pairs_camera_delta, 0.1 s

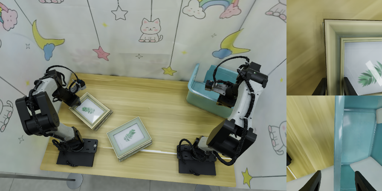R 373 16 836, -10 28 96, 43 -85 29, 54. L -375 40 986, 25 38 89, 77 48 -42, 26. Camera 955, 1 -46 -89

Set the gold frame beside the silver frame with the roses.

R: position x=+0 y=+0 z=+0 rotation rx=+0.0 ry=+0.1 rz=+0.1 grip=+1 | L: position x=-2 y=+1 z=+18 rotation rx=+1.5 ry=+0.0 rz=-1.7 grip=-26
